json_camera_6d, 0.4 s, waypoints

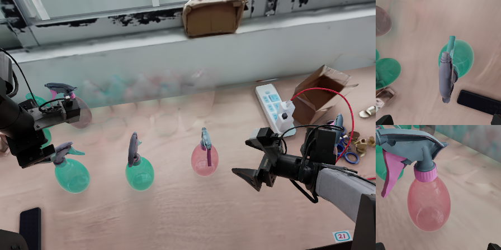R 148 83 678, -80 -13 58, 49 -71 51, 92. L -332 38 587, -2 40 92, 51 79 -33, 92. Camera 713, -4 -61 -79
{"right": {"position": [0.148, 0.083, 0.678], "rotation": [-0.343, -0.694, -0.633, 0.488, -0.708, 0.511], "gripper": 0.092}, "left": {"position": [-0.332, 0.038, 0.587], "rotation": [0.860, -0.460, 0.221, 0.510, 0.794, -0.330], "gripper": 0.092}}

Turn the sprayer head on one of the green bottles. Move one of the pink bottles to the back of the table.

{"right": {"position": [0.141, 0.086, 0.672], "rotation": [-0.312, -0.697, -0.645, 0.459, -0.705, 0.540], "gripper": 0.092}, "left": {"position": [-0.332, 0.041, 0.588], "rotation": [0.886, -0.412, 0.215, 0.464, 0.804, -0.371], "gripper": 0.092}}
